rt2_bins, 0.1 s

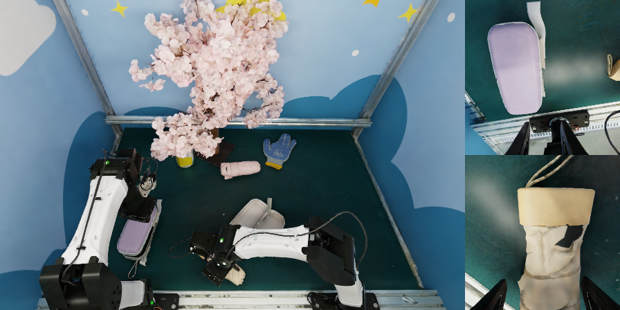R 112 74 22, 5 7 -100, 81 -59 0, 79. L 208 316 178, -1 0 -100, -21 -98 0, 31. Camera -122 67 891, 63 -3 -78, -1 -100 3

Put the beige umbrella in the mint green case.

0 128 128 128 128 128 128 30 128 128 128 128 128 128 171
